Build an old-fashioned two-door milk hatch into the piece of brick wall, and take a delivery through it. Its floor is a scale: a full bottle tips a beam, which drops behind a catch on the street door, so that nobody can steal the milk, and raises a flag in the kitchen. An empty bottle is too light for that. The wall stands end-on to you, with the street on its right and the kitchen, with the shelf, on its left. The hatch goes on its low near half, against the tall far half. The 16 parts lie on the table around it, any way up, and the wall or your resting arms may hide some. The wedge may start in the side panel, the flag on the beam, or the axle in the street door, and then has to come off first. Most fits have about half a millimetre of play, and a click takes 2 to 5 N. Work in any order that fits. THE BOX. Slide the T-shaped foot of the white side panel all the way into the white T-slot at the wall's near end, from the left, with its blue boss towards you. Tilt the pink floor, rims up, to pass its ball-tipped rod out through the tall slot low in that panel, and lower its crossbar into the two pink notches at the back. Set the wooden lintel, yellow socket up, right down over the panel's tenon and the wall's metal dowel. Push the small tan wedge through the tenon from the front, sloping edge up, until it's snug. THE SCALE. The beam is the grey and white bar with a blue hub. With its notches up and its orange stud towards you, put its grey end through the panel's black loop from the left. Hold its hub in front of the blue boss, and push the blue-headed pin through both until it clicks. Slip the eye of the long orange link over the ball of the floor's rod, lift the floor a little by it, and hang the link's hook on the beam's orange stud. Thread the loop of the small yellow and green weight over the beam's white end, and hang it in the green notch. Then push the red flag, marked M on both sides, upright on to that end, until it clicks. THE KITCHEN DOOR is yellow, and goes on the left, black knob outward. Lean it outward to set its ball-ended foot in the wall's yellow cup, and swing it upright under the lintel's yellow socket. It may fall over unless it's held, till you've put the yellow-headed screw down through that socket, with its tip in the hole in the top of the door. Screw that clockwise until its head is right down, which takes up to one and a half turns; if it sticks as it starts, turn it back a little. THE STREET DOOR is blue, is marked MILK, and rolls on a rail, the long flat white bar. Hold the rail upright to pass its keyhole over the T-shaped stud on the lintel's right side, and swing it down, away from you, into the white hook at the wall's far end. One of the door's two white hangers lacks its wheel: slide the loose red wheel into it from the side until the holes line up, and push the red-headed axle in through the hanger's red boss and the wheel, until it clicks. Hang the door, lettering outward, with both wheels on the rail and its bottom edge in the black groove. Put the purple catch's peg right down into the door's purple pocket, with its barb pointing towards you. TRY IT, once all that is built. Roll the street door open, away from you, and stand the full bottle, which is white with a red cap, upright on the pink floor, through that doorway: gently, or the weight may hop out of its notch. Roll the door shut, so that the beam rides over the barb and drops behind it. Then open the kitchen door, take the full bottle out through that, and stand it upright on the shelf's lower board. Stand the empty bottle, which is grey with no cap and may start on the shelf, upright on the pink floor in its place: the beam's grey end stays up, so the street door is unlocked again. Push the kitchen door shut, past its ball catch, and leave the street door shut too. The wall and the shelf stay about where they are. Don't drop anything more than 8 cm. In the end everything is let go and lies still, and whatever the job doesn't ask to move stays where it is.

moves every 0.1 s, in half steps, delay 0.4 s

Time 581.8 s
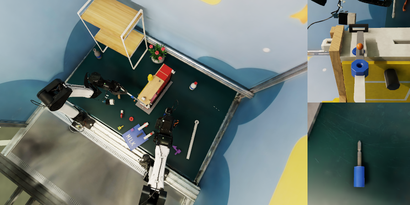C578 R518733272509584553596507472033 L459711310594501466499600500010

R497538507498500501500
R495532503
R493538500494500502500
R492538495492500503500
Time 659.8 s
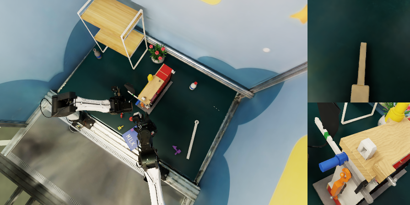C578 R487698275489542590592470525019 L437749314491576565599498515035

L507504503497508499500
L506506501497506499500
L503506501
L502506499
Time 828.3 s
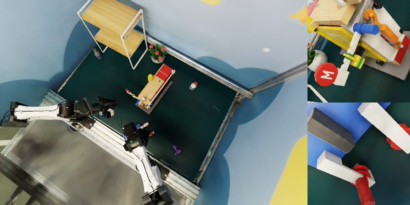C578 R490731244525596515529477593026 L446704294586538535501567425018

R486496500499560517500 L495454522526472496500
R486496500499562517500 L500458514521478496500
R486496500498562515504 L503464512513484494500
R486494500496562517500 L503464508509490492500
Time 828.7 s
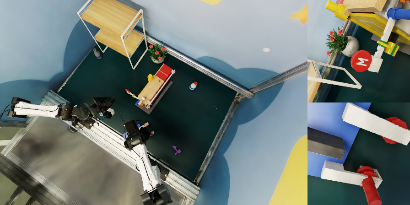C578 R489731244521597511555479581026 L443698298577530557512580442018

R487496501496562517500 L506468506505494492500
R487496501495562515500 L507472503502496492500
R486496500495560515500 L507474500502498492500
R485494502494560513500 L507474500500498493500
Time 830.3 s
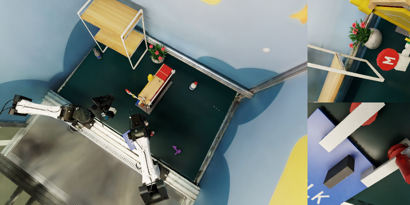C578 R482729245499600495598500483029 L443693300570522568519586453018

R486494504485560510500
R488494503485562510500
R488494503484560508500
R488494503484556508500
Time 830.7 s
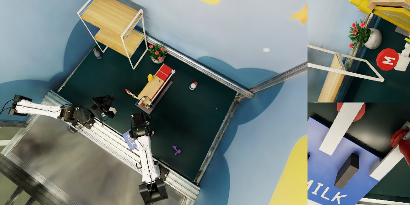C578 R481729246493599492590503456029 L443693300570522568519586453018

R490494504484552508505
R492494503484550508505
R494494502486536504500
R494496502490522504500
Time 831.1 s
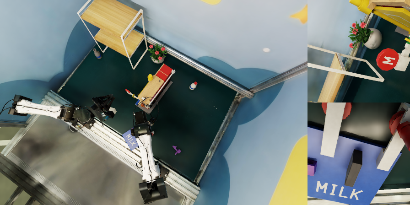C578 R479728246487599490574503433029 L443693300570522568519586453018

R495496503494512502500
R497498502494508502500
R497498502496506500500
R498498501496504500500
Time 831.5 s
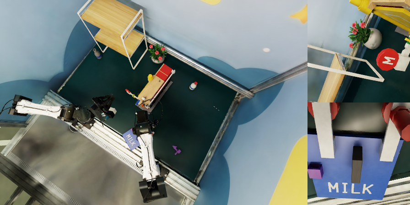C578 R479728247482598488559501419033 L443693300570522568519586453018

hold
hold
hold
hold
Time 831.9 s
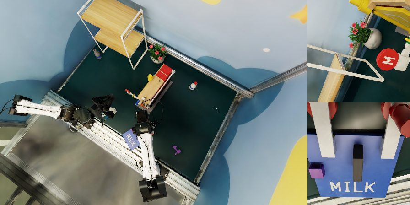C578 R478728247481597487556500417033 L443693300570522568519586453018

hold
hold
hold
R489526512506502501500
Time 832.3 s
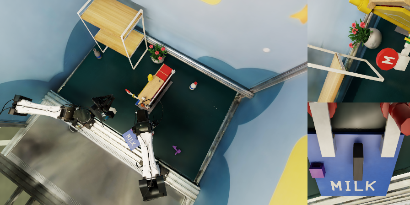C578 R478728247481597486555499417033 L443693300570522568519586453018

R478552521514504503500
R479552518514502503500
R478562507508500502500
R479558504508500502500
R480562498
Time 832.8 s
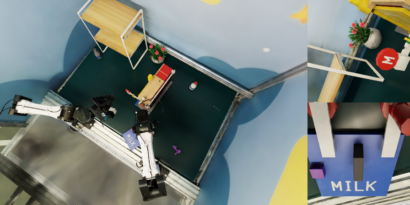C578 R478728248480597487554500416033 L443693300570522568519586453018

R485546498
R487538499503498501500
R490532495
R491536486499496498500
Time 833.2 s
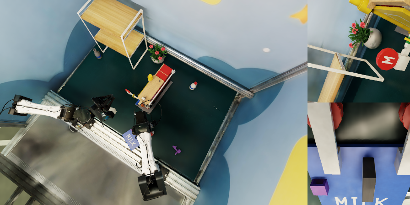C578 R476736248480597490553503415033 L443693300570522568519586453017

R492534484
R493530485497498499500
R496528486
R496528486497498499500
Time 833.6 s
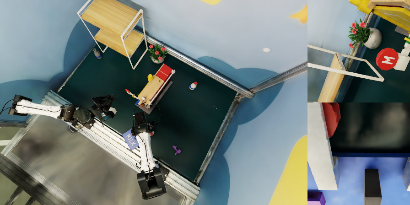C578 R474742247480597491553503415033 L443693300570522568519586453017

R495528484
R494524487
R495518489
R497512492
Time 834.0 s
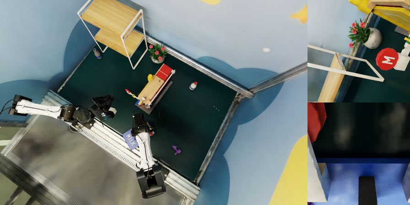C578 R474744246480597489553502415033 L443693300570522568519586453017

R497512492
R498512489
R497508492
R498504497
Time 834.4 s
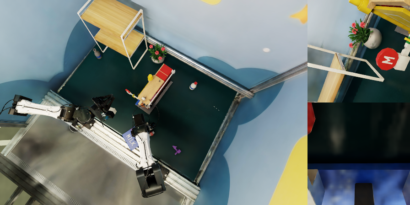C578 R474747245480597488553501415033 L443693300570522568519586453017

hold
hold
hold
hold
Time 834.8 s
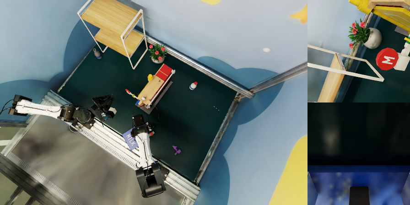C578 R473748244480597488554500416033 L443693300570522568519586453017

R501502497499498498483
R501502497499498498483
R502502496499498498474
R503500498499500498483
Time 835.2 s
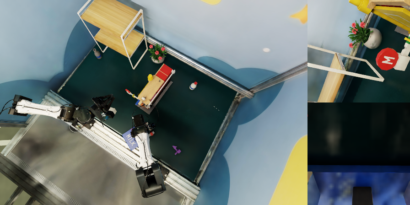C578 R473748244480597488554501416033 L443693300570522568519586453017

R503500501500500500489
R502500499500500500489
R502500499500500500489
hold
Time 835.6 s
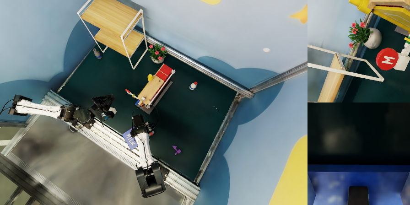C578 R473748244480597488555501416012 L443693300570522568519586453017

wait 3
R509474487493500497490
R514446474488498496490
R513442473487498494490
R511420491499492498490
R511408510510488501490
R511408517515486502490
R524424530526476500490
R537442536533470500490
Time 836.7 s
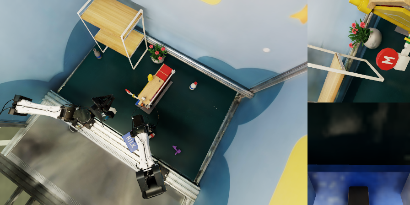C578 R474744241482597482555495417012 L443693300570522568519586453017

R550452542539464499490
R554450548547458499490
R555448553551454498490
R556448555554452499490
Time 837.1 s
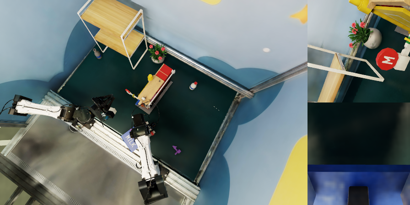C578 R475734243481597487559501419012 L443693300570522568519586453017

R557450556556452498490
R555450557556450498490
R551452558557450497490 L527500487497498492500
R546452561557450500490 L552498474495496484500
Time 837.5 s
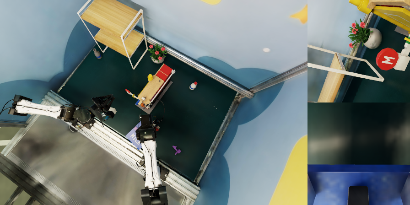C578 R484729248481598503571516431012 L443693300570522568519586453017

R527460549547458499490 L549494476495494482500
R520462551545462500490 L553498476495494484500
R518464550547462499490 L552496477496492486500
R520462554548464501490 L558492472498492485500
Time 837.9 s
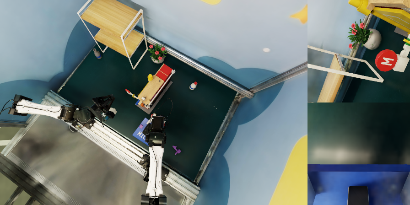C578 R495724253480596520581528449012 L444693299570522568519586453017

R526462557548466498490 L567504467498494489500
R522460562551464498490 L565510468498494489500
R520464561551466498490 L562508470496494490500
R521470563550464497490 L562508468497494492500
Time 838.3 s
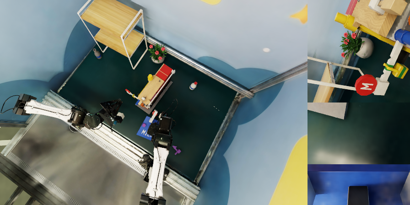C578 R499722257476593529587534464012 L453697294571522567518586452017

R519472564550464497490 L564510466498494494500
R519470564550464497490 L562514468500496496500
R519470564551464498490 L564518466
R519468564553464497490 L564518466
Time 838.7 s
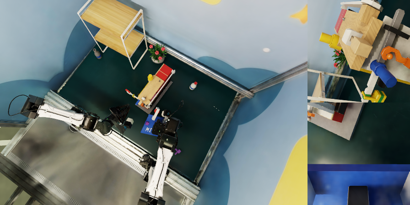C578 R504720262472586542590539481012 L466701287571523567517586452017

R518468562550464497490 L562516468500496496500
R520468565554460496490 L540510481500496496500
R523466570562456496490 L514504496501494497500
R529462576566454496490 L499500506500494496500
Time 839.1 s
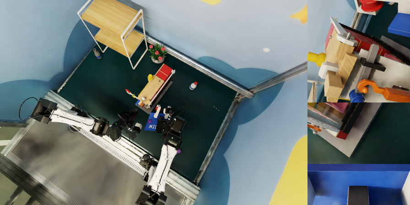C578 R508721267467581549591540496012 L476704281571523567516586452017

R530456581571452495490 L497498507501494497500
R529448583572452494490 L496500505
R528442584574454493490 L496502505
R520440584574454493490 L498502504
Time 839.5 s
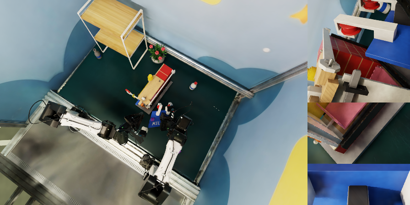C578 R513723273457571555590541517012 L484706276571523566516586452017

R515440583571456495490
R505440587570456498490
R496438588568456499490
R490440585564458500490
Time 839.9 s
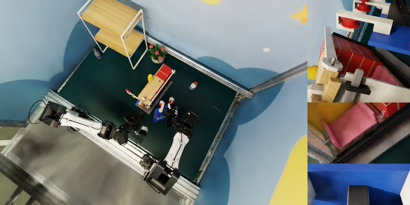C578 R517725281447560560585537537012 L484705277571523567517586453017

R485442578558462501490
R481444567550468501490
R483448544540476503490
R488452536535480504490
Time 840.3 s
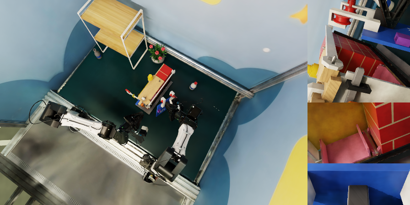C578 R520724293436545562576524561012 L484706277570522568519586453017

R491454534533482503490
R493458538531482504490
R491460534528484503490
R489460531527484504490
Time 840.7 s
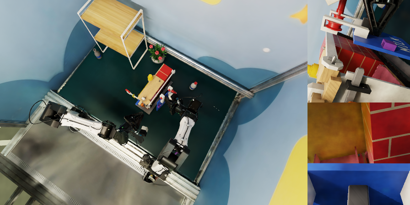C578 R519722301429537560568514572012 L484706277570522568519586453017

R489460528525486506490
R489458531525486506490
R490460525524486504490
R492460521522488505490
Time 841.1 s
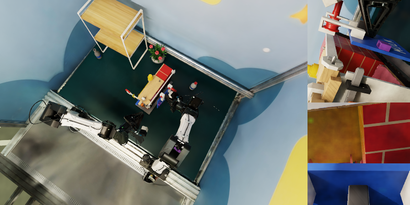C578 R519722305427534559565509576012 L484706277570522568519586453017

R492462514519490504490
R492464510518490505490
R492464510516490506490
R492464510516492506490
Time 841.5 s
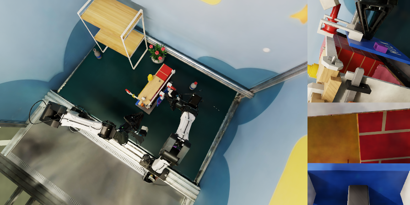C578 R519722308425532558563507578012 L484706277570522568519586453017

R491468508513492506490
R492478503510494505490
R495484503507496503490
R498494501
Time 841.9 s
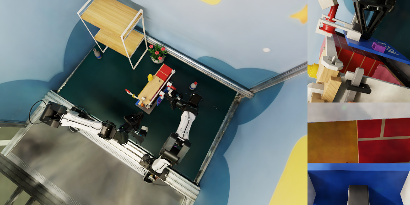C578 R519720309424530558561504579012 L484706277570522568519586453017

hold
hold
hold
hold
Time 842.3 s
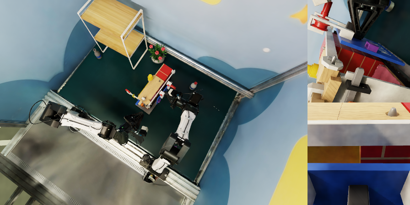C578 R518717309422525557559501581012 L484706277570522568519586453017

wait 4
R499502506
R495504510
R490504514501500497490
R493504511
R497504507
R504506502
R506508501494504499490
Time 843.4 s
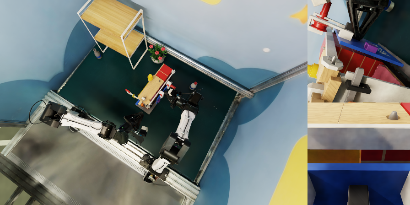C578 R517717310421524556558500581012 L484706277570522568519586453017

R506508501494504499490
R506508501494504499490
R506508501494504499490
R503506501
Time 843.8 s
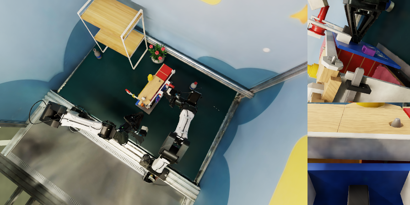C578 R516716311421524556557498582012 L484706277570522568519586453017

R503504501
hold
hold
hold
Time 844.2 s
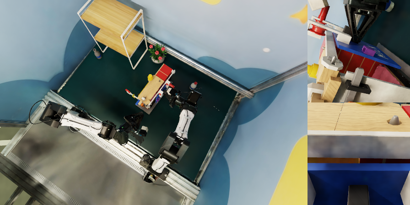C578 R516717311421525556558500581012 L484706277570522568519586453017

hold
R497500502
R492500505
R492500505
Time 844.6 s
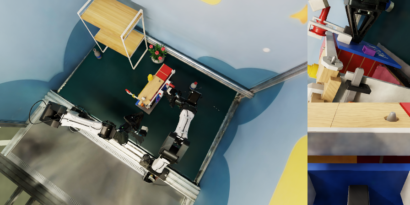C578 R516717312422526557559500581012 L484706277570522568519586453017

R485500507
R480502506499498503490
R482502502
R481502503
R481500503
R500500500
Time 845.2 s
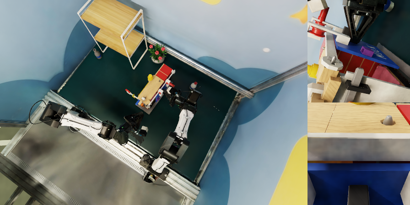C578 R516717313422526557559500581012 L484706277570522568519586453017

R500500500
hold
hold
hold
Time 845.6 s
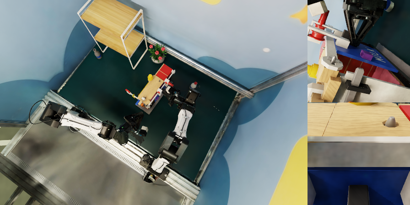C578 R514717314422525557559500581012 L484706277570522568519586453017

R496500500
R493500500
R490500499
R486500500
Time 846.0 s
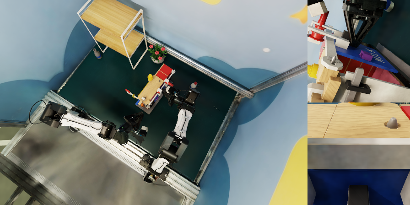C578 R514717314422525557559501581012 L484706277570522568519586453017

R486500500
R487500499
R492498498
R494496499
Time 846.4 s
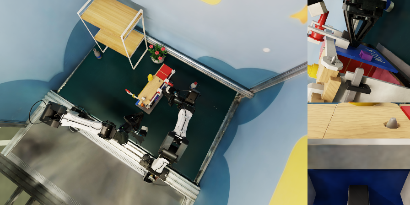C578 R514717314421525557559501581012 L484706277570522568519586453017

R494496499
R496496498
R496496498
R496494498
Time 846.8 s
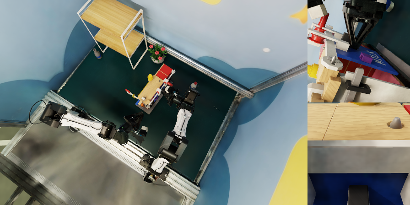C578 R513718314421525556558501581012 L484706277570522568519586453017

R496492498
R497490499
R499488498
R499490498
